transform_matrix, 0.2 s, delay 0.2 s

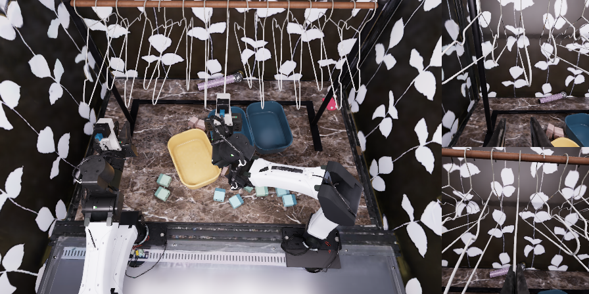R 312 11 389, 98 -1 20, -1 -100 2, 3. L 244 308 342, 100 1 5, 1 -100 0, 26. Camera -170 9 961, 49 1 -87, 3 -100 0
right matrix: -0.195 -0.011 0.981 0.312 0.024 -1.000 -0.007 0.011 0.980 0.022 0.195 0.389; gripper: 0.003
left matrix: -0.045 0.012 0.999 0.244 0.001 -1.000 0.013 0.308 0.999 0.001 0.045 0.342; gripper: 0.026

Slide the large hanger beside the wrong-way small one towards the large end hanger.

right matrix: -0.197 -0.006 0.980 0.310 0.021 -1.000 -0.002 0.016 0.980 0.020 0.197 0.391; gripper: 0.000
left matrix: -0.044 0.013 0.999 0.244 0.001 -1.000 0.013 0.308 0.999 0.001 0.044 0.342
